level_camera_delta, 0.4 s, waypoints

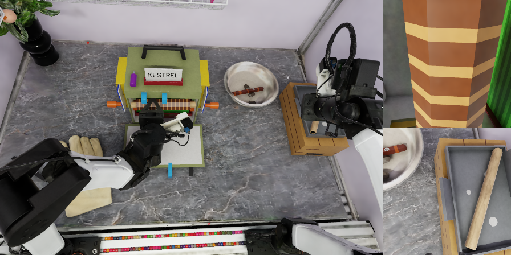R 383 506 337, 24 78 57, 97 -22 -11, 18. L -61 610 374, -4 16 99, 4 99 -16, 34. Camera 734, 8 89 45, 100 -9 0

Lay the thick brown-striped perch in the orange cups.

R500500500 L501518510496501506466
